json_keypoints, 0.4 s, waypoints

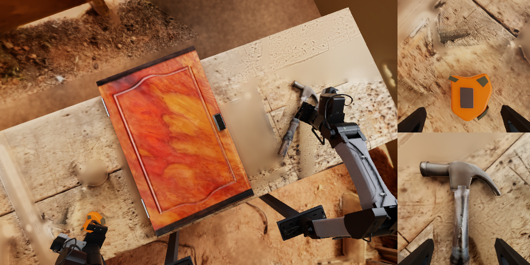R 446 -443 80, 31 -30 -90, -68 -74 1, 74. L 292 506 85, 37 36 -86, 71 -70 1, 92. Camera 490 54 917, 2 -7 -100, -33 -94 6
{"right": {"points": [408.1, -407.5, 188.4, 477.6, -408.3, 79.8, 413.9, -477.9, 80.5]}, "left": {"points": [247.6, 462.7, 187.6, 331.4, 467.0, 85.1, 251.6, 545.6, 84.4]}}

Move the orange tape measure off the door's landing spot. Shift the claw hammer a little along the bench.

{"right": {"points": [415.7, -415.3, 153.3, 485.2, -416.2, 44.7, 421.9, -486.1, 45.6]}, "left": {"points": [262.6, 460.8, 147.7, 345.4, 471.5, 44.9, 259.9, 543.9, 44.6]}}
